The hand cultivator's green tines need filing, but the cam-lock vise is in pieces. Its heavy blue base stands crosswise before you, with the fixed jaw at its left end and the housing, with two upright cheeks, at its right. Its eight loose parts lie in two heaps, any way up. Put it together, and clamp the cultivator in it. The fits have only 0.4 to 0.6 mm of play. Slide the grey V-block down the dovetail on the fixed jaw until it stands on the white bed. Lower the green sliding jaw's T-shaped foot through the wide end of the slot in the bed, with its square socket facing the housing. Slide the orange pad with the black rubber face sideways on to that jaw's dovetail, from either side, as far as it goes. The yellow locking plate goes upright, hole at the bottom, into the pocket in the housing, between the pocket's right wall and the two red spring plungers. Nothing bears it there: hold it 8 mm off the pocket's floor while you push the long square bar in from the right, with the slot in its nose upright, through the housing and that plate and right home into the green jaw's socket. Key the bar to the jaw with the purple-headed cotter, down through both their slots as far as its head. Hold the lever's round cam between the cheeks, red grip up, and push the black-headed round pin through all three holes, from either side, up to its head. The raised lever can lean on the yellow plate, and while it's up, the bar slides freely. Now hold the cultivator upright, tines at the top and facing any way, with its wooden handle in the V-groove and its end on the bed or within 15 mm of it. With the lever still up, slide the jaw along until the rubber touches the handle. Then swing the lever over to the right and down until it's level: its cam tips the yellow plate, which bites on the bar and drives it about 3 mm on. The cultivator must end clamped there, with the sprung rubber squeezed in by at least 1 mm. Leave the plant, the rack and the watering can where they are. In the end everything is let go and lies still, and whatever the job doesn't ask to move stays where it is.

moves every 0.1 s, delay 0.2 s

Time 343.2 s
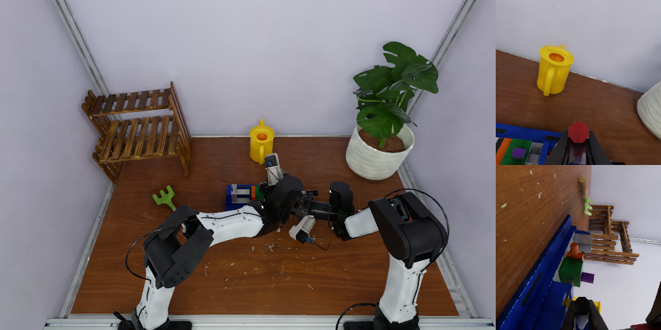C551 R524702368407524529475403501013 L522678386509528596595468500016

R501500508
R501500507
R501501505
R501501504
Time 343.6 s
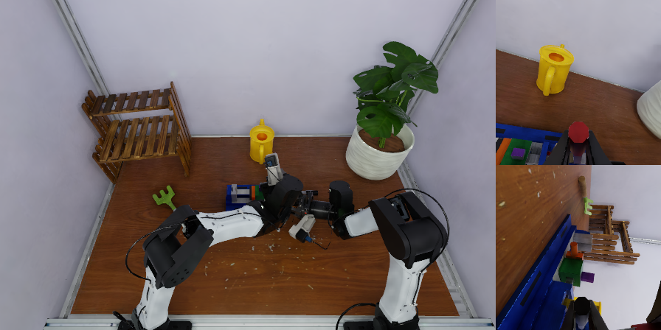C551 R524702369407524529475403502013 L522678387509528596595468500016

R501500504
R501500504
R501500504
R501500504
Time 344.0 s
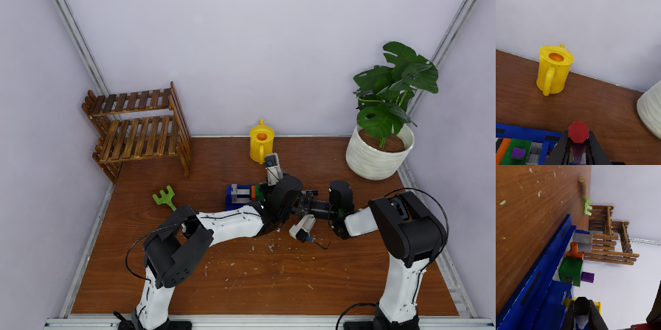C551 R524702369407524529475403501013 L522678387509528596595468500016

R501500504
R501500504
R501500504
R501499504
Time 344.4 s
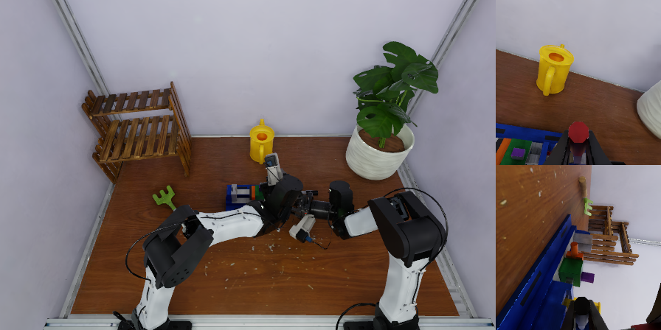C551 R524702369407524529476403500013 L522678387509528596595468500016

R501499504
R501499503
R501500503
R501500502
R500500501
R500500499
R500501498
R500501497
R499501496
R499501496
R499501495
R499501496
R499501496
R499501495
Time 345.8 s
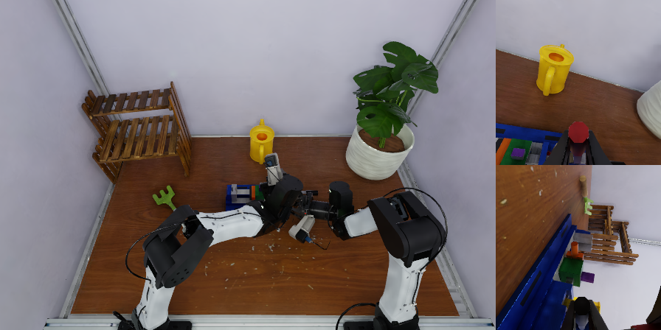C551 R524703369407524529475403500013 L522678387509528596595468500016

R499501495
R500500496
R500500496
R500500496
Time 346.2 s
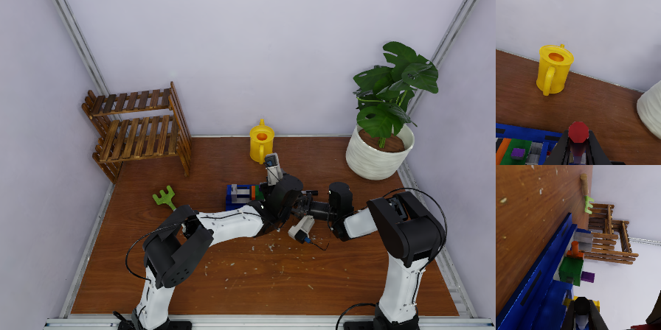C551 R524703369408524531475403499013 L522678387509528596595468500016

R500500496
R500500496
R500500496
R500500496
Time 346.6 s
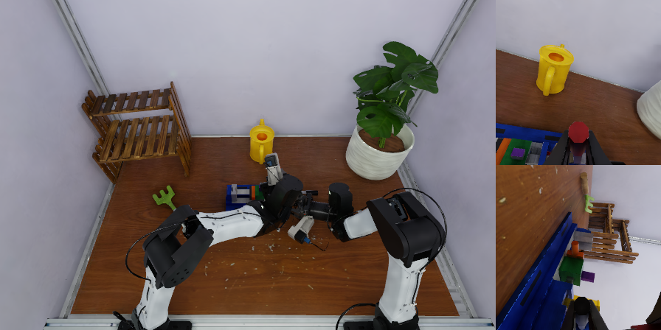C551 R524703369408524532475403499013 L522678387509528596595468500016

R500500496
R500500496
R500500497
R499500498
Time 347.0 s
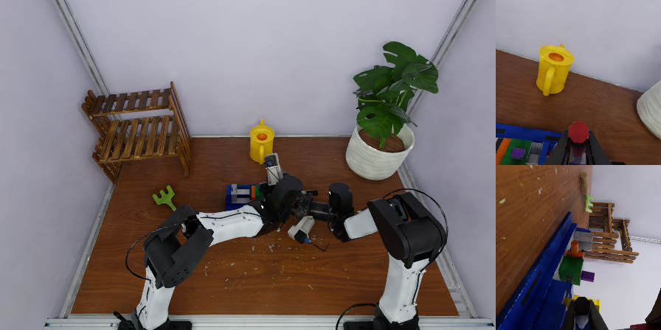C551 R524703369408524532475403500013 L522678387509528596595468500016

hold
R500500499
hold
R501499501
R502499502
R502499504
R502499505
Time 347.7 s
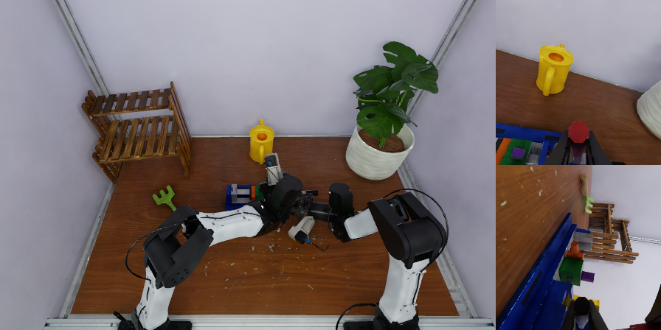C551 R524702368408524531475403500013 L522678387509528596595468500016

R502499506
R501500507
R501500508
R501499508
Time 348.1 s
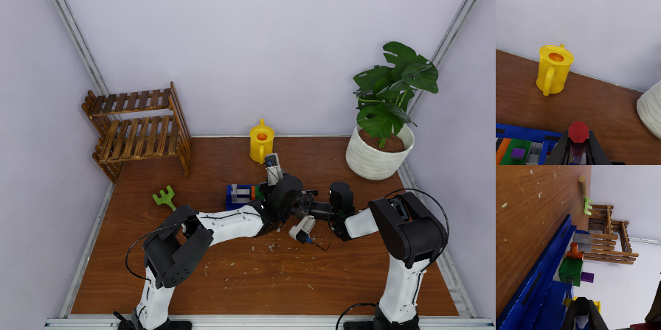C551 R524702368407524530476403501013 L522678387509528596595468500016

R500500508
R500500508
R500500507
R500500507
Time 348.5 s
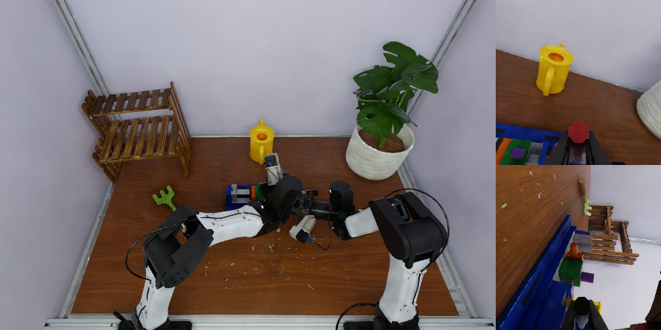C551 R524702368407524529476403501013 L522678387509528596595468500016

R501500507
R501500507
R501501506
R500501504
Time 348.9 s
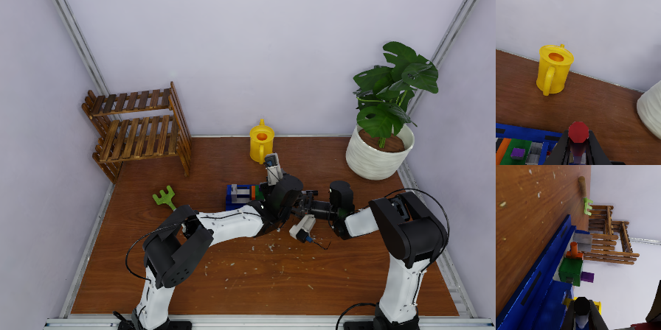C551 R524702369407524529476403502013 L522678387509528596595468500016

R501501504
R500500504
R500500504
R501500504
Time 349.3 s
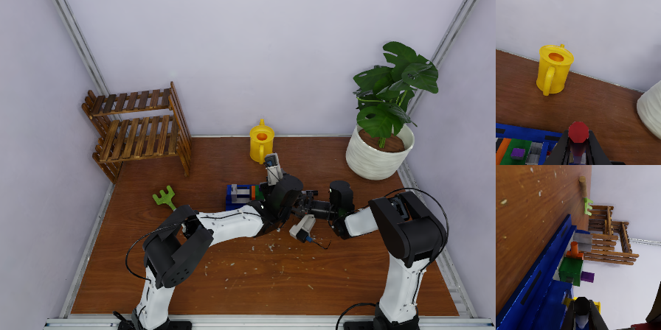C551 R524702369407524529475403500013 L522678387509528596595468500016

R501500504
R501500504
R501499504
R501499504
R501499504
R501499504
R500500503
R500500502
R500500501
R500500500
R499500498
R499501497
R499501496
R499501496
R499501496
R499500496
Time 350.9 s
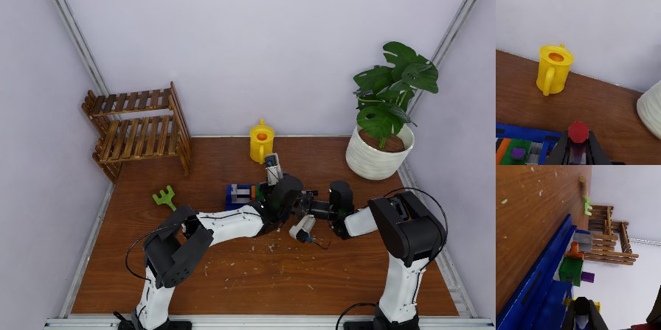C551 R524703369407524529475403500013 L522678387509528596595468500016

R499500495
R499500496
R499500496
R500500496
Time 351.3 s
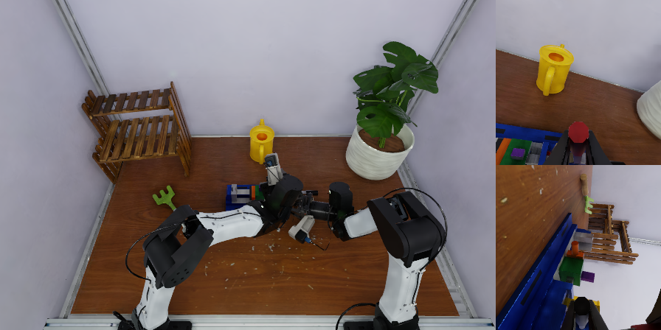C551 R524703369408524531475403499013 L522678387509528596595468500016

R500500496
R500500496
R500500496
R500500496
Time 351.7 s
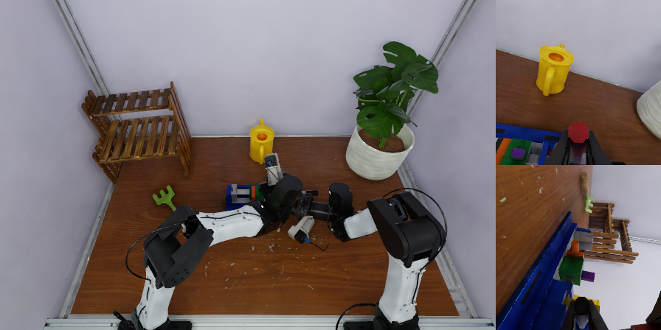C551 R524703369408524532475403499013 L522678387509528596595468500016

R499500496
R499500497
R499500497
R499500497
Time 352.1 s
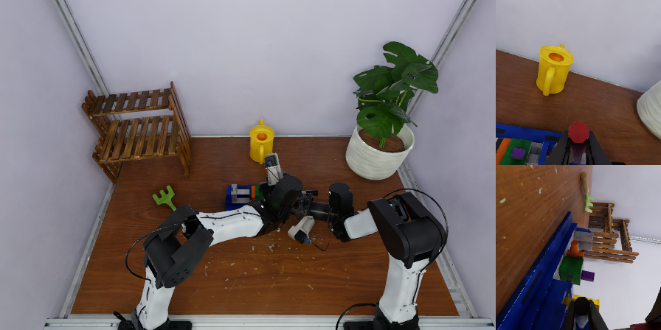C551 R524703369408524532475403500013 L522678387509528596595468500016

R499500497
R499500498
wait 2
R500500499
R501499500
R501499502
R502499503
R502498505
R501498506
R501499507
R501499507
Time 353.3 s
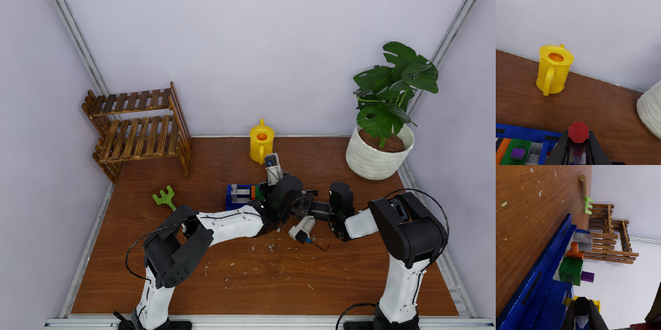C551 R524702368408524530475403501013 L522678387509528596595468500016

R501499508
R501499508
R501499508
R501500508
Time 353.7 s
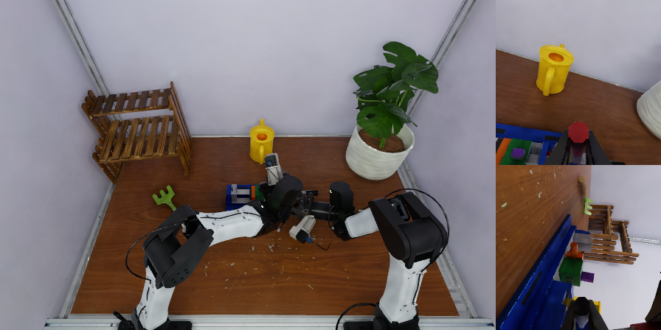C551 R524702368407524529476403501013 L522678387509528596595468500016

R501500508
R500500507
R500500505
R500500504
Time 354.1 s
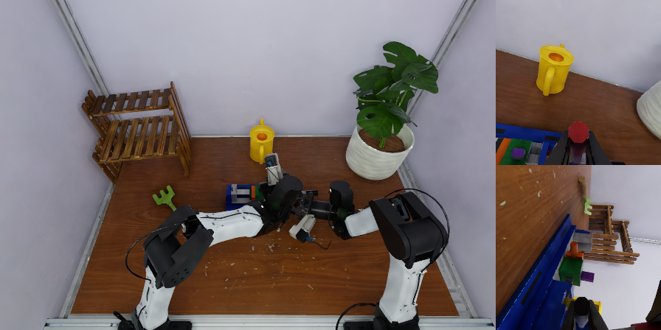C551 R524702369407524529475403502013 L522678387509528596595468500016

R500500504
R500500504
R501500504
R501500504
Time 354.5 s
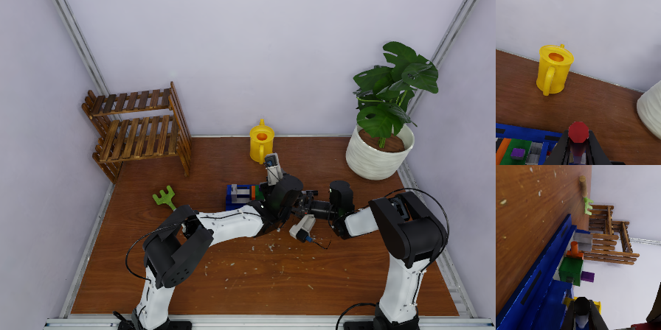C551 R524702369407524529475403501013 L522678387509528596595468500016

R501500504
R501499504
R501499504
R501499504
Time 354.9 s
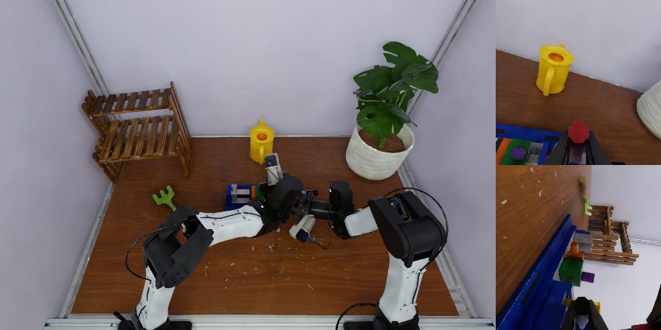C551 R524702369407524529475403500013 L522678387509528596595468500016

R501499504
R501499503
R501499503
R500500502
R500500501
R500500499
R500500498
R499500497
R499501496
R499501496
R499501496
R499501495
R499501495
R499501495
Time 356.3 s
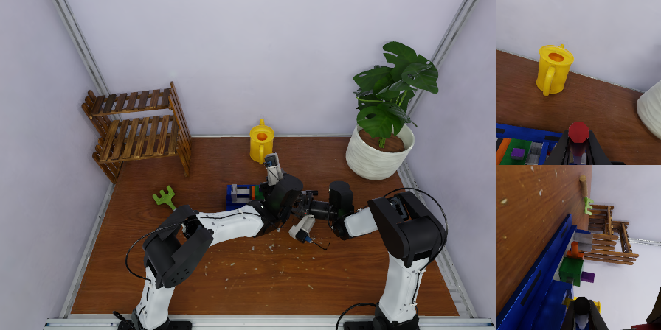C551 R524703369407524529475403500013 L522678387509528596595468500016

R499501495
R499500495
R500500495
R500500496
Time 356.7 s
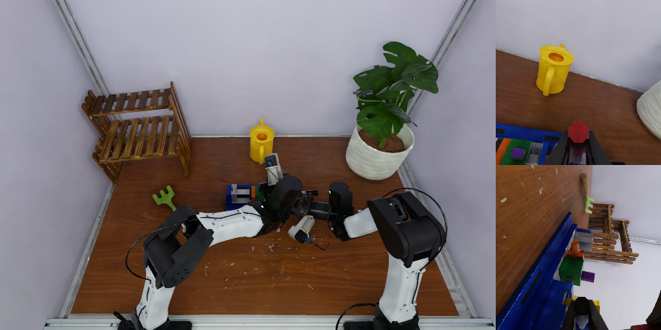C551 R524703369408524531475403499013 L522678387509528596595468500016

R500500496
R500500496
R500500496
R500500496
R500500496
R500500497
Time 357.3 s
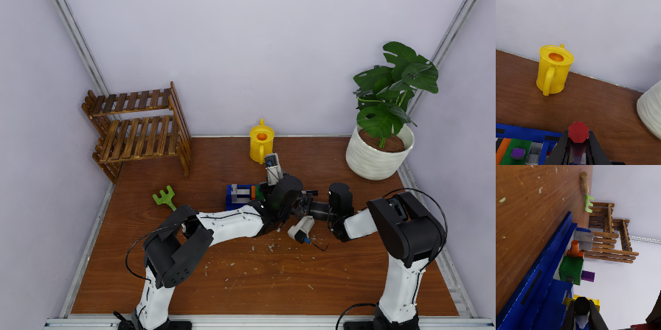C551 R524703369408524532475403499013 L522678387509528596595468500016

R499500497
R499500498
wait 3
R500500499
R500499499
R501499500
R502499502
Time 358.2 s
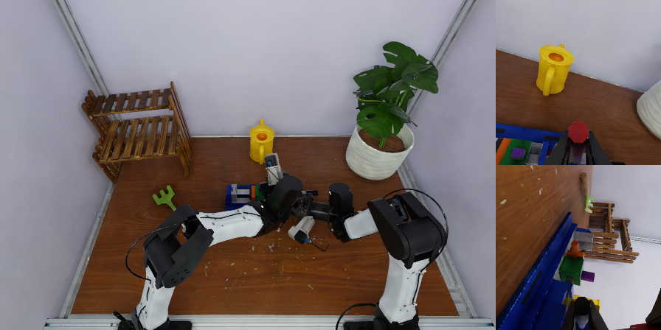C551 R524703369408524532475403500013 L522678387509528596595468500016

R502498504
R502498505
R501499507
R501499508
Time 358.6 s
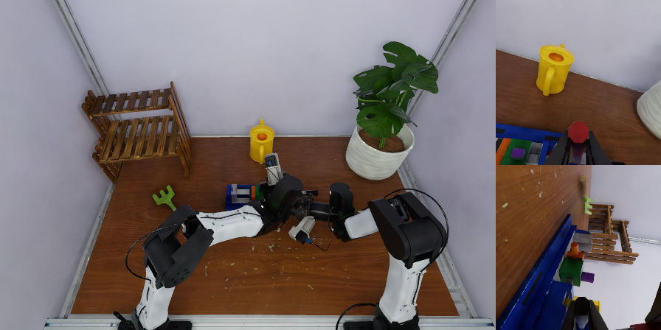C551 R524702368408524530475403500013 L522678387509528596595468500016

R501499508
R501499509
R501499509
R501500508
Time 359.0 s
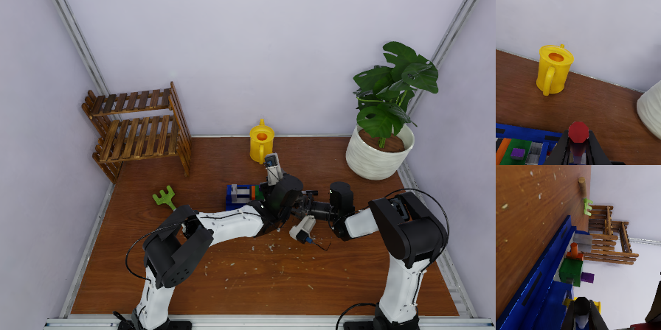C551 R524702368407523529476403501013 L522678387509528596595468500016

R501500508503502500500
R501500508503502499500
R500500507
R500500506
R501500505
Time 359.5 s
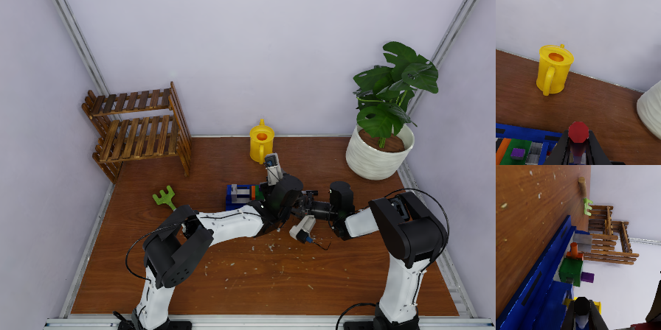C551 R524702369407524529476403501013 L522678387509528596595468500016

R501500504
R501500504
R500500504
R500500504
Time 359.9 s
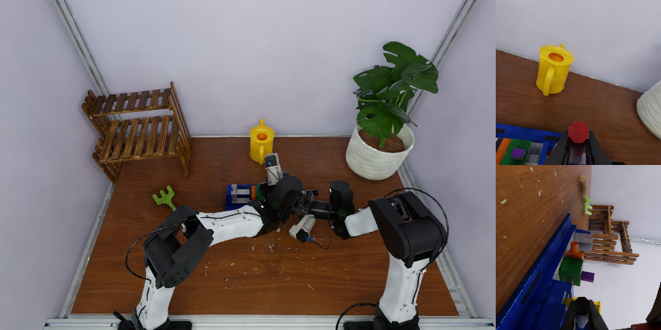C551 R524702369407524529475403501013 L522678387509528596595468500016

R500500503
R501499504
R501499503
R501499503
